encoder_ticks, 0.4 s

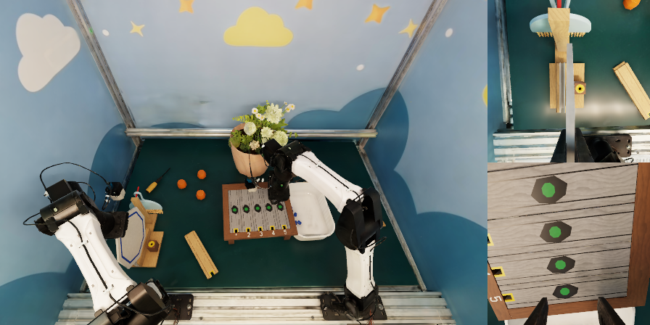R joints 34 117 110 -78 -4 -54, 333 -67 145, 2 10 -99, 100 -3 2, 48. L joints 43 65 74 -85 15 40, 173 407 226, 34 -4 -94, 0 -100 4, 6. Camera -125 58 890, 64 -1 -77, 0 -100 2
2436,3376,3296,1160,1999,1434,48,2538,2786,2893,1075,2222,2506,6

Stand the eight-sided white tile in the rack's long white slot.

2436,3376,3296,1160,1999,1434,49,2545,2797,2904,1087,2213,2516,0
